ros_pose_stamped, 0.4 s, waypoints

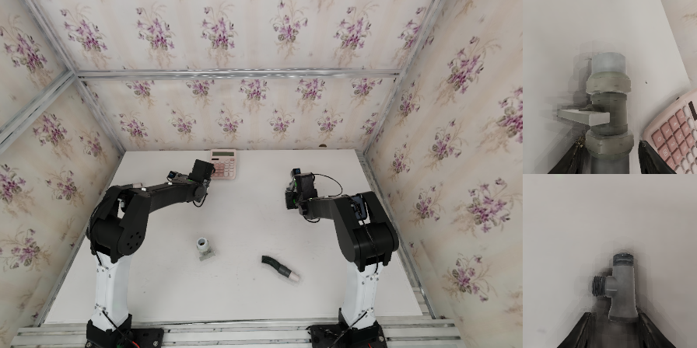R 480 -206 14, 68 11 -72, 15 -99 0, 43. L 525 185 28, 64 25 -72, 74 -43 51, 50. Camera -57 -60 791, 64 -2 -77, -2 -100 1
right_pose: {position: {x: 0.4795, y: -0.2059, z: 0.0135}, orientation: {x: -0.926, y: -0.071, z: -0.371, w: 0.031}}
right_gripper: {position: 0.0425}
left_pose: {position: {x: 0.5253, y: 0.1848, z: 0.0276}, orientation: {x: 0.764, y: 0.527, z: 0.363, w: 0.086}}
left_gripper: {position: 0.0501}

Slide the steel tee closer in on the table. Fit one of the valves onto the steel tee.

right_pose: {position: {x: 0.4831, y: -0.2098, z: 0.0150}, orientation: {x: -0.922, y: -0.066, z: -0.379, w: 0.031}}
right_gripper: {position: 0.0416}
left_pose: {position: {x: 0.5276, y: 0.1896, z: 0.0269}, orientation: {x: 0.764, y: 0.525, z: 0.365, w: 0.087}}
left_gripper: {position: 0.0495}
